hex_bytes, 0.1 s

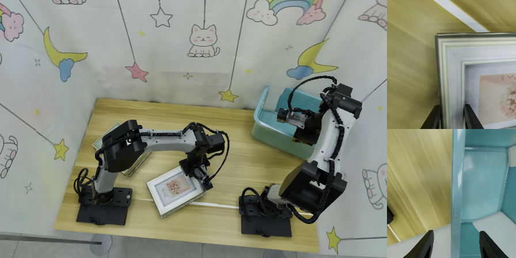R 377 749 369, -10 98 19, 43 -13 89, 54. L 6 913 261, -3 96 -27, -88 -15 -45, 27. Camera 955, 0 89 46, 100 -1 0

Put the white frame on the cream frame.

8008008008008008006D482481775880A8067FDFFF
